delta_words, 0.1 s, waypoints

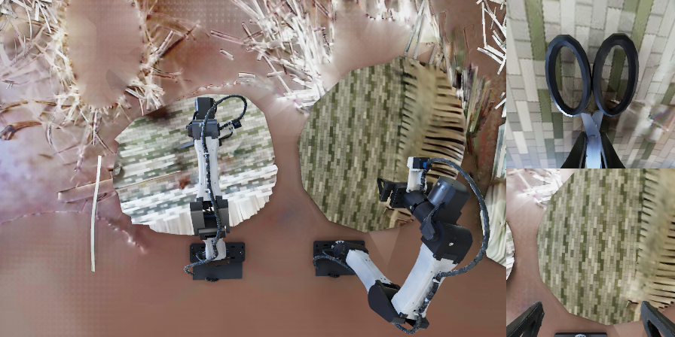R 499 836 -42, 0 89 46, 100 1 -2, 93. L -42 1098 108, 0 100 3, 36 3 -93, 15. Camera 1143, 10 99 0, 99 -10 0

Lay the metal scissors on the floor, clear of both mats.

R right 0 L right 40 up 60 near 70 tipnear 1 close 15
